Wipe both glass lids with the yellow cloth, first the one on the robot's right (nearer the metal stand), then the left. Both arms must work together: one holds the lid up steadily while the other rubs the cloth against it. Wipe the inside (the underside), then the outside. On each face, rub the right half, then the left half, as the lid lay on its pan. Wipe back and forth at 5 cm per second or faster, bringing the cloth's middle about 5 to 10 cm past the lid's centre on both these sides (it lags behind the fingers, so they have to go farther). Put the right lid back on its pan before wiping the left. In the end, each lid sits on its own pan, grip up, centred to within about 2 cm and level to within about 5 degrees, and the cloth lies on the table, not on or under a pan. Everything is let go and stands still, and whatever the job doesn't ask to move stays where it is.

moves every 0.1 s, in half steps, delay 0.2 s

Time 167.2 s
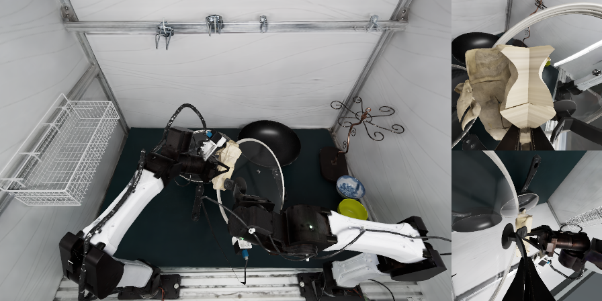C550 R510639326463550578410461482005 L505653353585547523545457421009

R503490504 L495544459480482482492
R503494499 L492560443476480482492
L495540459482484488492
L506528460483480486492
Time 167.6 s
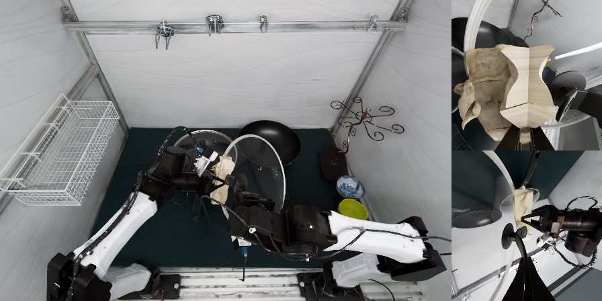C550 R510637327464546581410461482005 L502662345587542526547446430009

R502504496 L513526455481476485492
R502506496 L512532445479476484492
R500504496 L507498495466476488492
R500504496 L501460557456474492492
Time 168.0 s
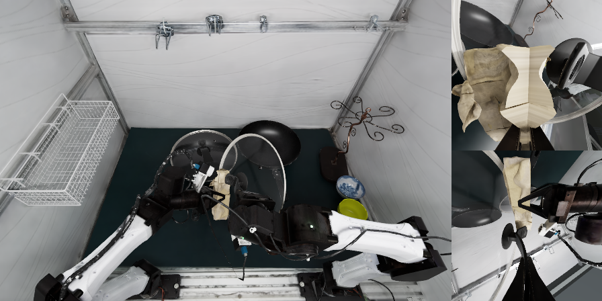C550 R510637327464546581410461482005 L503666337588538529547438437009

R499504497 L506462540460472490492
R499506497 L512492486467474489492
R493510492495496502496 L513520434474474488492
R491510491495496502496 L510516444482480490492
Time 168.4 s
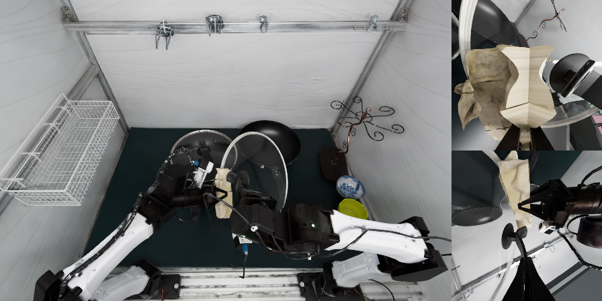C550 R511636328465545582410460483005 L505664338587538532549425456009

R493510492 L496498516476478494492
R496508495 L483482573472478496492
R498506499 L481472592470482497493
R498506499 L488474564477492496492
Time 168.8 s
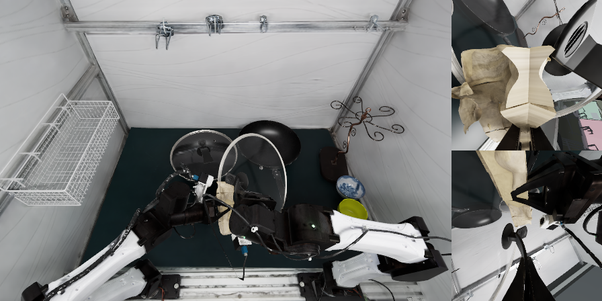C550 R510636327464546581410459483005 L506664331587537532547419465009

R496506495 L499490515484492496492
R492506493 L506498481491490495492
R494506494 L508504468493488496492
R495504497 L512504466493490496492
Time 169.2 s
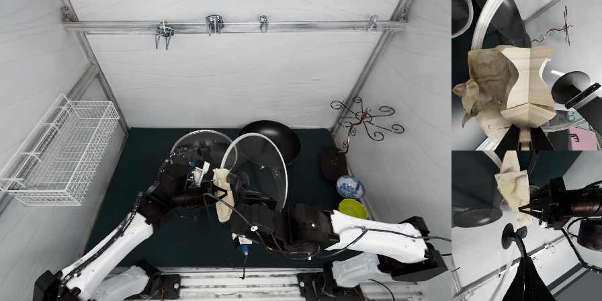C550 R511637327464546581410460483005 L505663340585540534548414480009

L512504474493492496492
R500500504 L510506482495492497492
R500498504 L510508482495494497492
R500498504 L510510482495494497492
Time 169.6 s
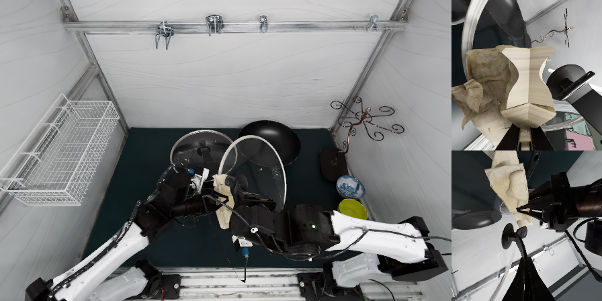C550 R510637326463548579410460482005 L506663335585539536547413483009

R500498504 L511512481494496499493
R500498504 L509512480494496499493
R500498504 L508512486
R500496504 L505510491
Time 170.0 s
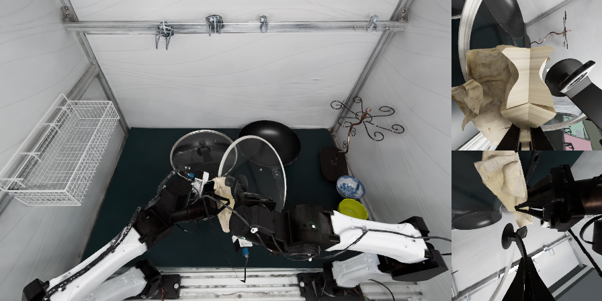C550 R510638326463548579410460482005 L507663332584537539545412486009

R500496504 L504508497
R500496504 L504508497
R503498504 L504508497
R503498504 L504508497
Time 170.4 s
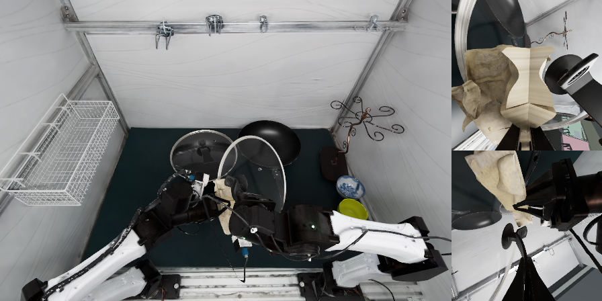C550 R510638326463548579410460482005 L507663331584537539545412487009

R501498503 L502508496
R501496503 L502508496
R501496503 L502508496
R501496503 L502508496
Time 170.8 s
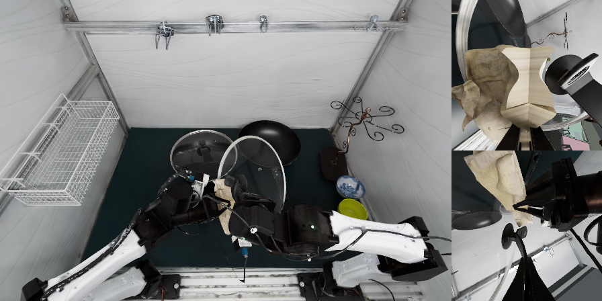C550 R510638326463548580410460482005 L507663331584537540545412487009

R501496503 L502508496
L502506496
L500504496
L500504496
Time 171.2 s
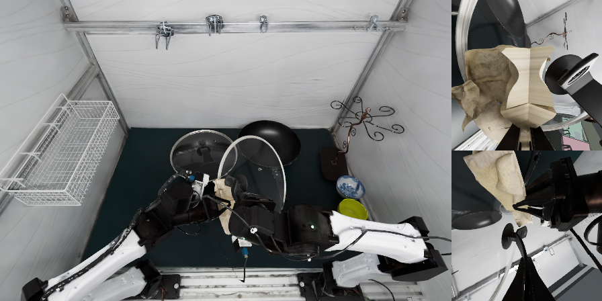C550 R510637326463547580410460482005 L508663331584537539545412487009

L500504496
L500506496
L500504496
L499504497
L499504497
L499504497
L499504497
L499504497
L498504499
L500504500
L500504500
L475488491
L451470480
L430458473
R504504497 L443452487505496498493
R522508514499506502496 L454448500524498506493
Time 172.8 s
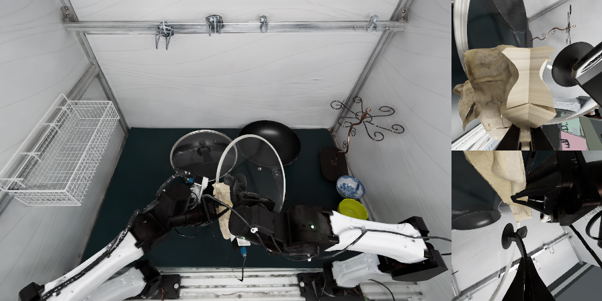C550 R509636327461545581412456482005 L503664327584541535546412491009

R536506531500514513496 L461454508540502515493
R546504545500520525496 L455454519551502523493
R554502552501524532496 L449446522560502524493
R551500553500526537496 L448444524564504526493
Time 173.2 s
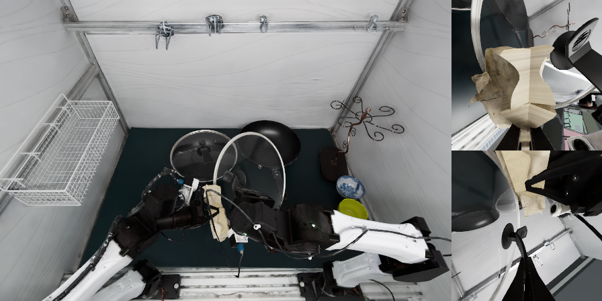C550 R511635330462541583415449487005 L497662325583543535551416483008

R540498552501524539496 L447442521566504525493
R534500555499522543496 L446444520565506526493
R531504560498520545496 L447446519565506526493
R529510568498518545496 L448448520563506527493
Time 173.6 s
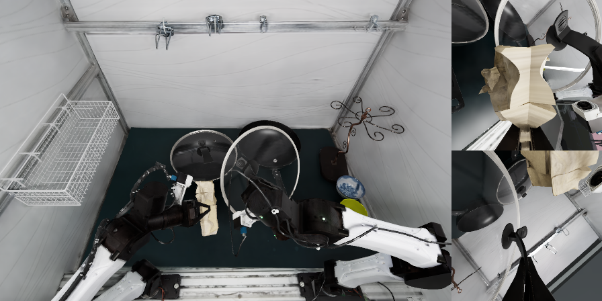C550 R520632340470532590424435498005 L490658326580544541559429462008

R526512573499514543496 L453448515563506527493
R511512556498506538496 L463450514555504521493
R500512555498498538496 L466450513551504519493
R492512557499492540496 L463450514551504519493
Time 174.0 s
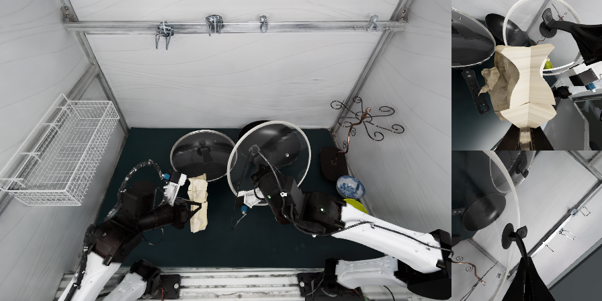C550 R529633353482526595435425509005 L484656327577545546564444448008

R485516560500490541496 L462448516551502519493
R489518569500490541496 L461446513553504520493
R488516573502490542496 L462446511553504520493
R478516574502488542496 L464446512553504520493
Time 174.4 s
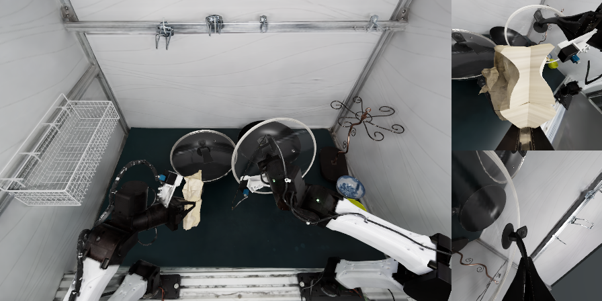C550 R537635365491523597447416515005 L479654327574544551567460437008

R474518577502486542496 L466448509552506522493
R471518578503486545496 L465448506554506523493
R471516578505484546496 L465448506552506522493
R473510579506486547496 L466450504553506524493
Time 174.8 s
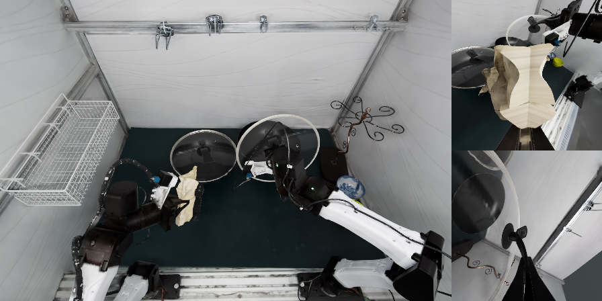C550 R543638378498521598459411519005 L474651329572542556568476430008

R474506581510486549496 L469450503553508524493
R475500580513486548496 L470452502552508526493
R476490582514486549496 L470452502552508526493
R476480585518486551496 L470454500551510528493
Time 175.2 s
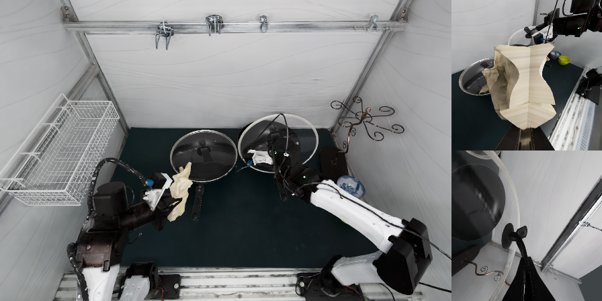C550 R548644389504522597470407523005 L470649330570538560567492427008

R476468585521486553496 L472456501549510527493
R475464587524484552496 L470460502548510529493
R475462587526482548496 L470462502547512530493
R470460575526478544496 L475466500544510528493
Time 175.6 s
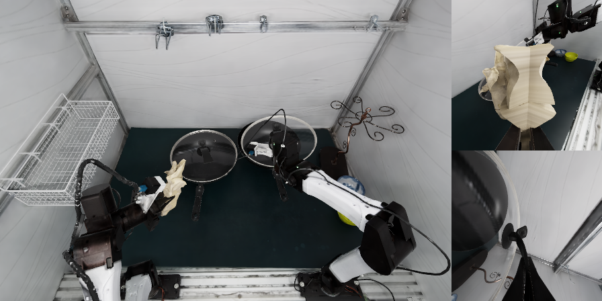C550 R554652401511525596481405527005 L465645330568533565566512425008

R471470571526476537496 L474466497547512530493
R470476568523472533496 L472466496551514532493
R461466554525470530496 L477468496542510527493
R460466553525470530496 L492476493530510521493
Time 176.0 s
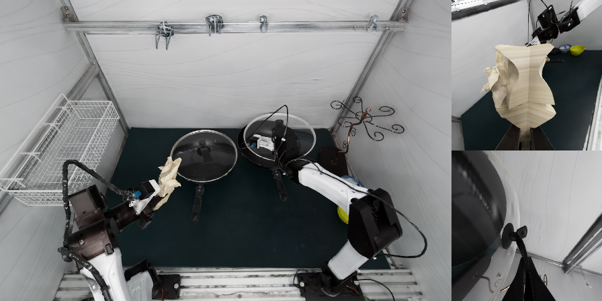C550 R559658412514525596490404526005 L459642331566529569561534428008

R459460550526470528496 L506484489519508515493
R455452546528468529496 L506482489517504511493
R456454540527470526496 L504484493511500508493
R454454534527470526496 L500484496510498508493
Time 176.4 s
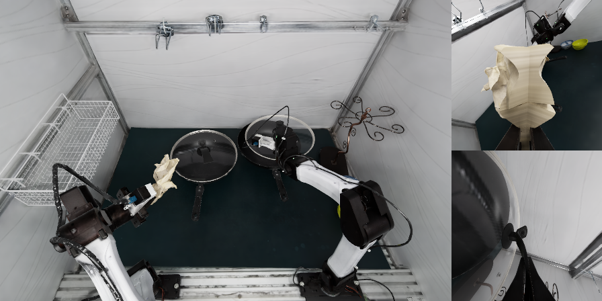C550 R561663417514526596491404527005 L458641331568526568555543429008

R451454530528470524496 L499486497508498507493
R450450525528470524496 L496490500504498505493
R450452521526470523496 L497498501
R450458516524470522496
